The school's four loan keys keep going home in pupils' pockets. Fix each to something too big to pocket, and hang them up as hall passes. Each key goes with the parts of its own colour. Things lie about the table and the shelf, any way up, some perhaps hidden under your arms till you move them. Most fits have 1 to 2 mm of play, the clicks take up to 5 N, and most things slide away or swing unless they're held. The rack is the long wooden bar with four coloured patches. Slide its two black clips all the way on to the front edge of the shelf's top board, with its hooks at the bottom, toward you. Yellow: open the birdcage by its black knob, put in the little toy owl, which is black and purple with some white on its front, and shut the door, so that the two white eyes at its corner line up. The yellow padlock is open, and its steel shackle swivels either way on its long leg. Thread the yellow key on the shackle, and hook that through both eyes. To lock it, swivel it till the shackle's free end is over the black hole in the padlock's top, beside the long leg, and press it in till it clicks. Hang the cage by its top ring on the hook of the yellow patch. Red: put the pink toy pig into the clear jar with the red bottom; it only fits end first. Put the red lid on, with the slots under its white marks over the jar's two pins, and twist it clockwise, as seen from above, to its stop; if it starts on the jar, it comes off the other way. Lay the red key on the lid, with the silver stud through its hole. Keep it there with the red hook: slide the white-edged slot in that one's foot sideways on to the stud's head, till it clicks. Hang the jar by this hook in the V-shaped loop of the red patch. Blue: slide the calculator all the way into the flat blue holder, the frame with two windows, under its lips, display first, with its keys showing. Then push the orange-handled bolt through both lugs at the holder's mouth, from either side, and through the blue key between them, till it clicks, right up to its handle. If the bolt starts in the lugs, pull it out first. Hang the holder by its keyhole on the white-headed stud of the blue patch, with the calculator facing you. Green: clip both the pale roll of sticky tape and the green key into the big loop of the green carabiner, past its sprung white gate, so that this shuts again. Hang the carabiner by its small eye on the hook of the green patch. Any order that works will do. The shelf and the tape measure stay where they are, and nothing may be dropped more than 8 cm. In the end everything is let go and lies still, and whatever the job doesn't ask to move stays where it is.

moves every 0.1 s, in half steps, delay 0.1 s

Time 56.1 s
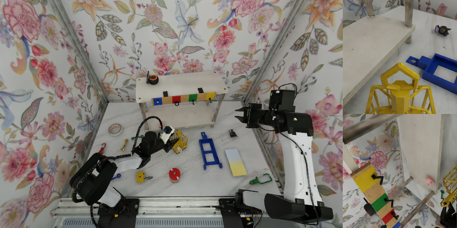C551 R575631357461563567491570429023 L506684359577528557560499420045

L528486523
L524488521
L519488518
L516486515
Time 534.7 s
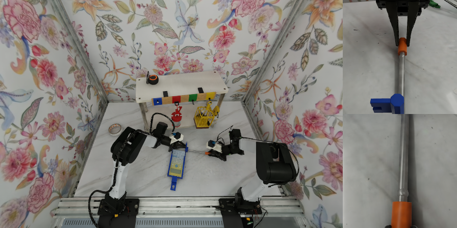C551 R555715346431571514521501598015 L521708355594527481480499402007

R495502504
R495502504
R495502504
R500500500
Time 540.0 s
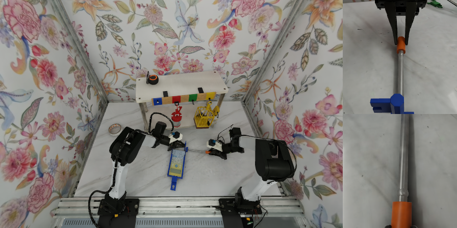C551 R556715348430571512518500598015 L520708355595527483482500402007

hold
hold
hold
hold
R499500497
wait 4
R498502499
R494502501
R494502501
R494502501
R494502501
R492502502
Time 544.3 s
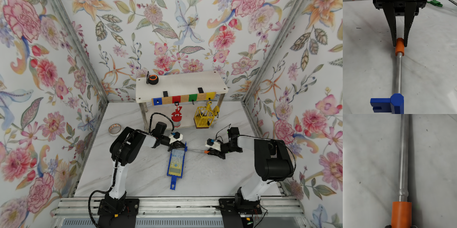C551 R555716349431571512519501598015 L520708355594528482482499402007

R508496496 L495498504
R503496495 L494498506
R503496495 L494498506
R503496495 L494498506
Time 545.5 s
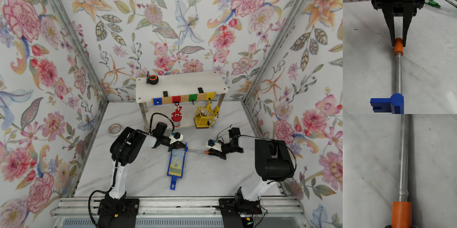C551 R555715348430571512517499599015 L520708354594527481481499402007

R495500504
R490500508
R486500510500504500490
R483500511
R479500510
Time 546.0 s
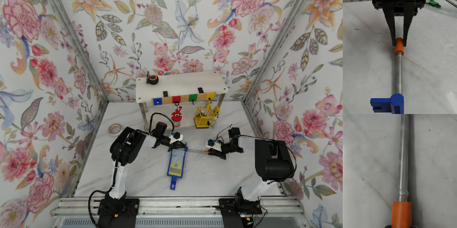C551 R555715348430571512518500598015 L520708355594527482481499402007

R481500511
R478500512 L504500498
R476500511 L504498498
R476500511 L505498496
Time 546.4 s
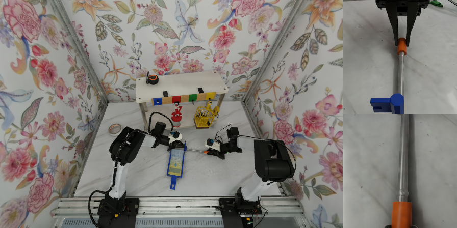C551 R553715349430571513519501598015 L519708356595527483483498402007

R472502510 L508498496
R500500500500500500490 L510498492
R500500500 L511498491
L511498491
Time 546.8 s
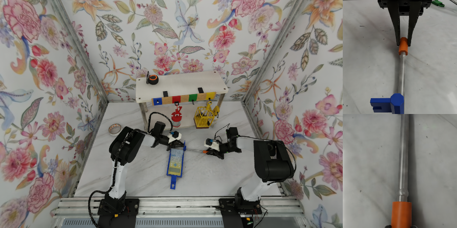C551 R553715349431571513521502598015 L518708356595527483483498401007

R496500499 L509498494
R493500503 L508498496
R498500499503496499490 L505498496
R504500498504492501490 L505498496
R509500497504492501490 L505498496
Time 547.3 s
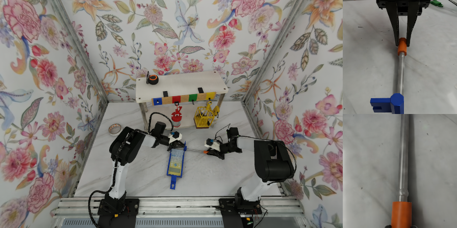C551 R553715348431571513521502598015 L519708356595527483482499402007

R513500499504494501490 L504498498
R512500501
R512500503 L496498507
R509498504 L492500509
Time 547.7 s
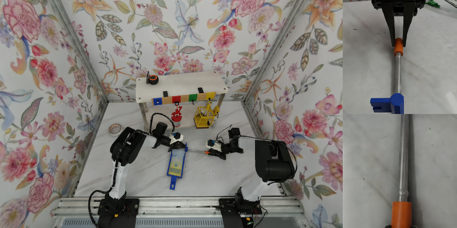C551 R555715348431571513518500598015 L521708354594527481481499402007

R507498504 L492500509
R506500506 L494500508
R503500507 L496500507
R504500508 L497500505
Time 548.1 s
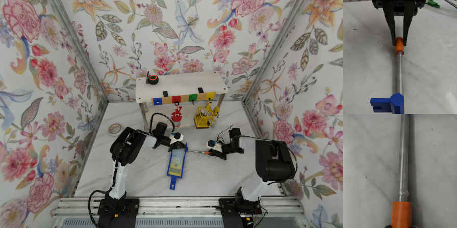C551 R556715347430570513517499599015 L521708354594527481481499402007

R503500509 L497500505
R503502507 L497500505
R502504504 L498500503
R501506498
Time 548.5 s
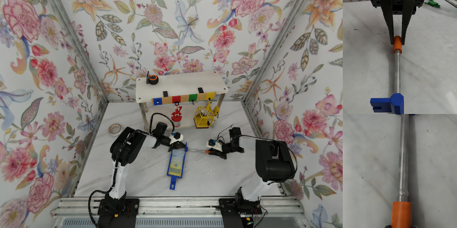C551 R556715348430570513517498599015 L521708354594527481481499402007

hold
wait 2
R495500504
R490500508
R486500510500502500490
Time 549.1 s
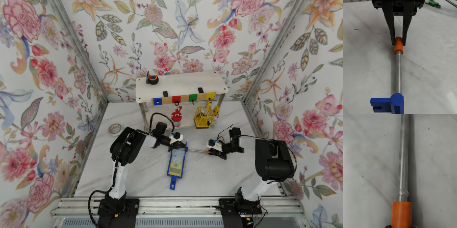C551 R556715348430570513517499599016 L520708355594527482481499402007

R483500511
R479500506
R481500507
R479500506
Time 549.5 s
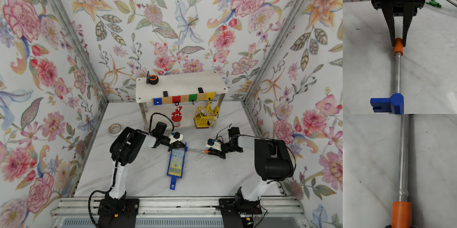C551 R554715349430570512518501598016 L520708355595527482482499402007

R477500506
R478500504 L502500497
R475500505 L503500495
R475502505 L504500493
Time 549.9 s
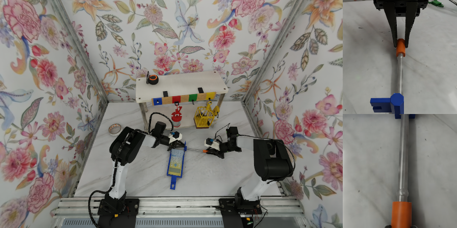C551 R552715349429570512518501598016 L519708356595527483482499402007

R485502504 L503500495
R487504506
R487504506
R486504507503502495490
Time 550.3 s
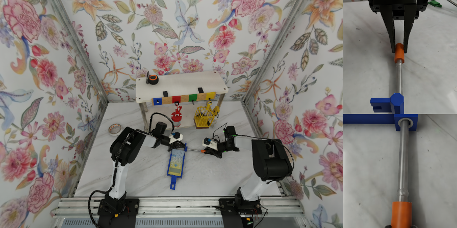C551 R549714350429569511517502598016 L520708355595527482482500402007

R484504506503502495490
R484504506503502495490
R486504507503502495490
R486504507503502495490
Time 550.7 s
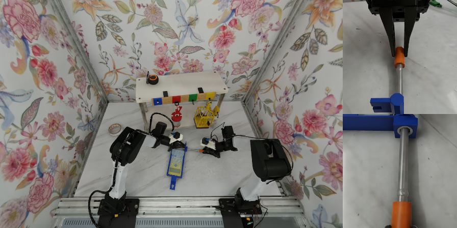C551 R546714350429569511517501599016 L520708355595527482482500402007

R484504506505502496490
R486504507505502496490
R484504506505502496490
R483504508
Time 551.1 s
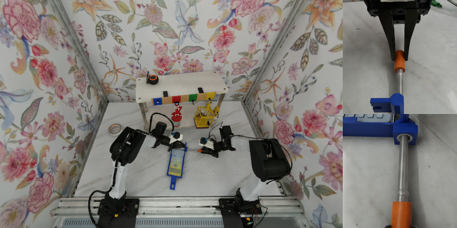C551 R544714350429570511517501599016 L520708355595527482482500402007

R484504506
R484504506
R483504508
R483504508
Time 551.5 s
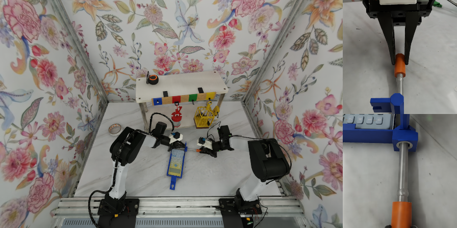C551 R542714351429570511517501599016 L520708355595527482482500402007

R483502508
R483502508
R483502508
R482502509
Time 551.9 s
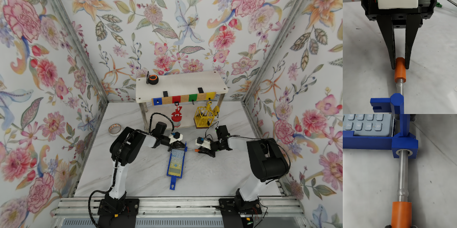C551 R540714351430570511517501599016 L520708355594527482482499402007

R479502510
R482502509
R481500511
R479500510
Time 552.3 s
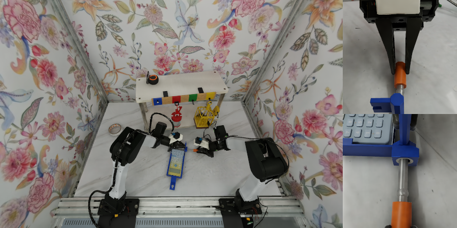C551 R537715351430570511517502598016 L520708355594528482482499402007

R482500509
R479498510
R479498510
R479498510
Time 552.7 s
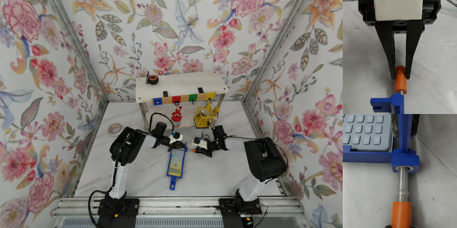C551 R535715351430570511518502598016 L520708355594527482481499402007

R477498509
R477498509506498499490
R477498509
R483498508
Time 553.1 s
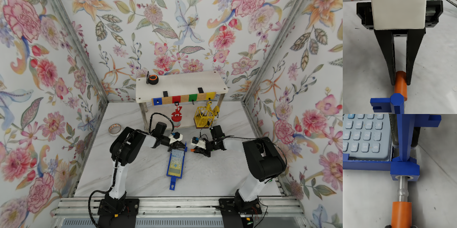C551 R533715352430571511517501598016 L520708355594527482481499402007

R487496508
R491496506
R491496506
R491496506
R491496506
R493496507
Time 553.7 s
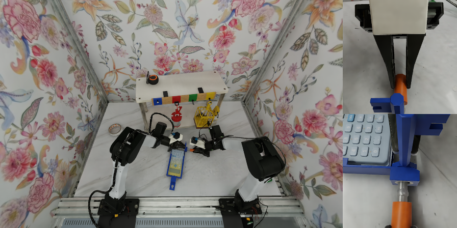C551 R532715352430571511517501599016 L520708355594527482481499402007

R494498506
R497498505
R499498504
R501498503
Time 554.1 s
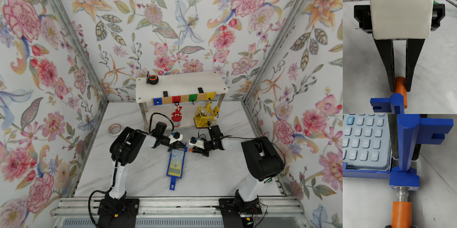C551 R531715352430571512516500599016 L520708355594527482481499402007

R502498504
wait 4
R497500505
R493500507500502500490
R488500507
R484500506
R481500507
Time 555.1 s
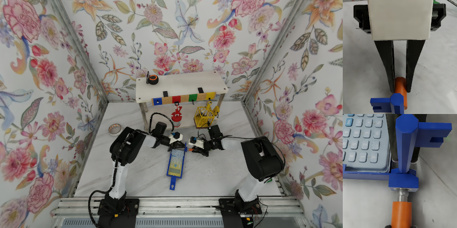C551 R531715352430571512517500599016 L520708355594528482482499402007

R478502507
R475502505
R473504504 L502500497
R472504503 L503500495
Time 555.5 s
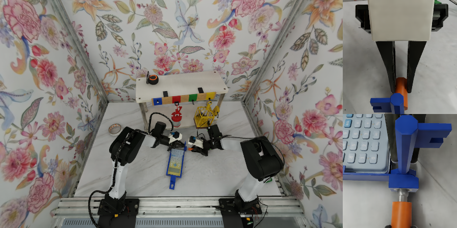C551 R530715353431571513518500598016 L519708356595528483483499401007

R468504501 L507500493
R472504498 L508502491
R475504498 L509502489
R478504497 L509500489
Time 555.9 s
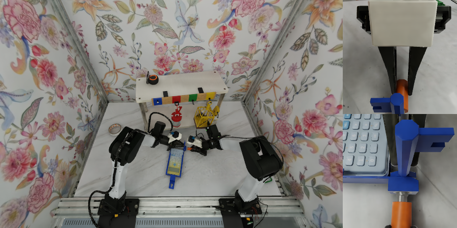C551 R528715354431571514519500598016 L519708357595528484484499401007

R478504497 L509500489
R478502497 L509500489
R478502497 L511500488
R478502497 L509500489
R478502497 L511500488
R482500498501494506490 L511500488
R486500500503494509490 L511500488
R483500501502496508490 L511500488
R481500499502496508490 L511500488
R478500500503496507490 L511500488
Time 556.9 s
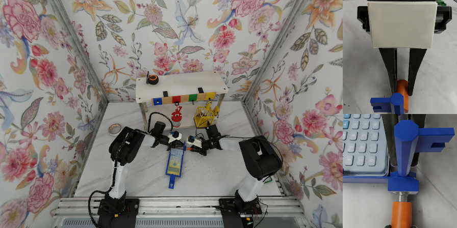C551 R528715354431571514519500598016 L518708357595528485484499401007

R474500499503496507490 L511498488
R471500500503496507490 L511498488
R467498500503496507490 L511498488
R464498500503494507490 L512500486
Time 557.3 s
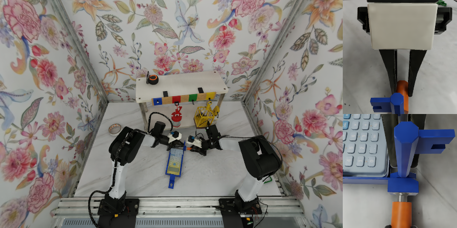C551 R527715354431571514519500598016 L518708357595528485484499401007

R467498500501494506490 L511498488
R471498500501494506490 L509498489
R474498499501494506490 L509498489
R474498499501494506490 L511498488
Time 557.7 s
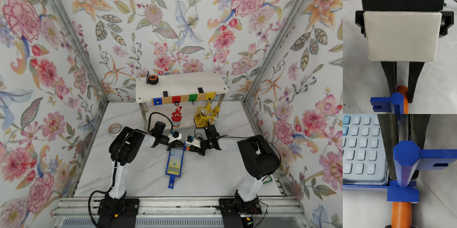C551 R526715355430571514519500598016 L519708357595528485484499401008

R475498498501494506490 L511500488
R475498498501494506490 L511498488
R475496498503494507490 L511498488
R475498498503494507490 L511498488
R475498498503494507490 L511498488
R476502486499490504519 L506504477498508499517
R479506474493488503519 L502510468496512499517
R498490470493488503516 L477504473494510501514
R529476474493492503500 L443496488492506502500
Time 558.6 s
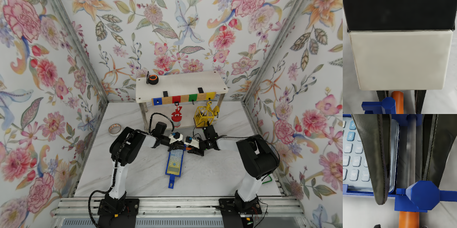C551 R524715353430570512516500599032 L520709354594528482481500402023

R555466472495494497500 L422484513492494502500
R569458469496496492500 L414472532492486502500
R548448460502484487523 L420470509487480506500
R525446452505474482523 L426476477479478510500
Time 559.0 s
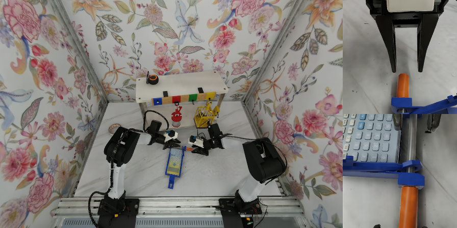C551 R531711352431571511516500599038 L511705358595530487486501401023

R508446445509466475513 L424488452468472519500
R500450438512462472500 L422498451461466527500
R502454436512460467500 L403496440453454531500
R506458437512462464500 L384494425447444537500
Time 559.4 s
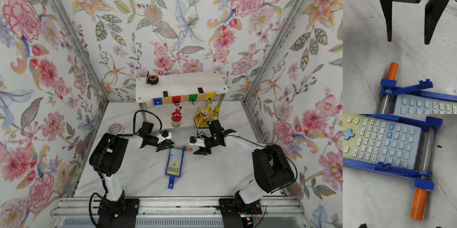C551 R530700347435576506500492600055 L501699352593535496498493400023

R515462438513462458500 L372486410446440538500
R523464433514460454500 L371478409447438539500
R514454435520454451500 L369480411449438541500
R506444437527448448500 L369488408447438539500
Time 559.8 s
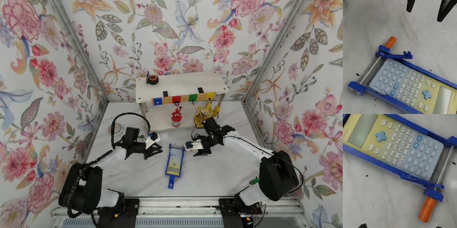C551 R527692339446584502477484596055 L483689340586549517528483405023

R490450438533442447500 L364492419447434539500
R484462441538442446500 L362490430447432539500
R479492441538442446500 L354480456452426540500
R476514446539444444500 L348470476455422539500
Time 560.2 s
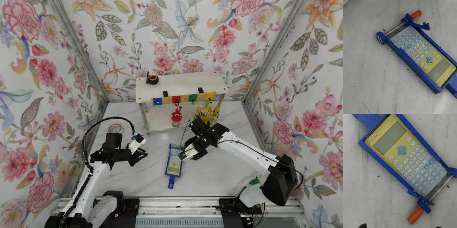C551 R518682329462592505445474579055 L463681332567564536560481423023

R469546446535444444500 L346472489456420538500
R463568444532444442500 L349476496458420534500
R467574452528450447500 L367484498460430528500
R475566462527456453500 L380490500463436523500
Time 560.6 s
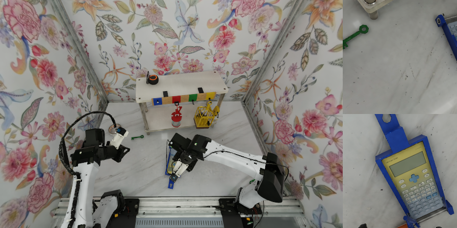C551 R508689316481598510417479552055 L440672334537578550588488455023

R480552472525462462500 L395492500465444520500
R479546477525464466500 L402488500471448519500
R476546475525464466500 L406488500473450518500
R474550473523464465500 L406484500475452517500
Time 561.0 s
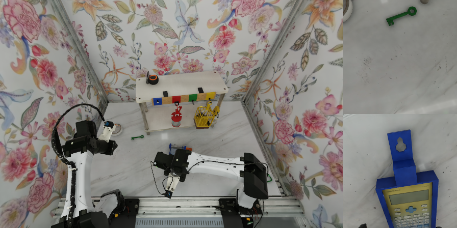C551 R501698307494598516405489531055 L425668336515587547598494480023

R491536489519474472500 L431494495478464512500
R508520506515486481500 L456504490482474505500
R522504517512494486500 L479510484484484502500
R523498520511498488500 L486510486488488499500
